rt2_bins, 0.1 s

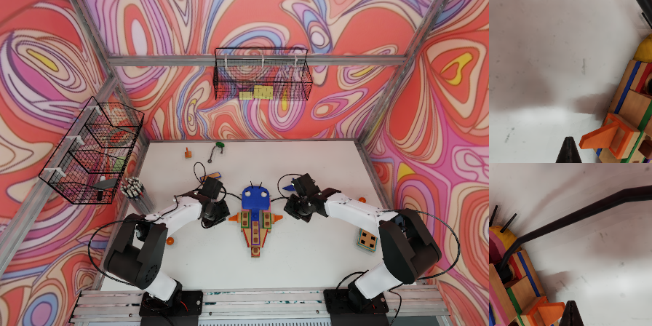R 305 -119 59, 31 27 -91, -40 -83 -38, 0. L 287 144 46, 22 -32 -92, 30 -88 37, 0. Camera -116 69 891, 63 -1 -78, -1 -100 0

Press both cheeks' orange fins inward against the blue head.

0 128 132 126 128 129 128 255 128 126 126 128 129 128 255
